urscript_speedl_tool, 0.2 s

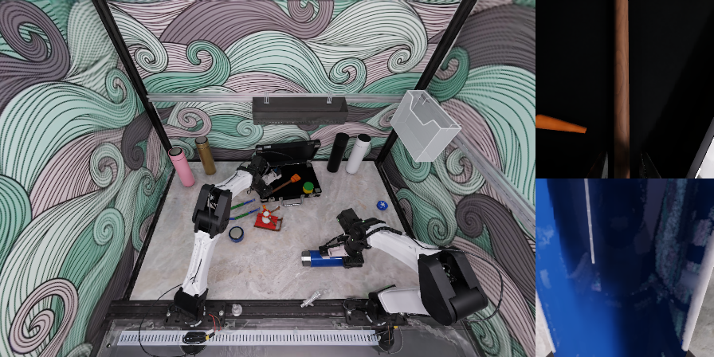R 296 843 313, -1 100 0, -2 0 100, 65. L -2 838 633, 40 87 29, 58 1 -82, 24. Camera 876, 0 76 65, 100 1 0

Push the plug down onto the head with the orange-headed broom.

speedl(in_tool([0.000, 0.000, 0.000, 0.00, 0.00, 0.00]), a=5) # right
rq_move(126) # right
speedl(in_tool([-0.001, 0.001, -0.003, 0.00, 0.00, 0.00]), a=5) # left
rq_move(194) # left
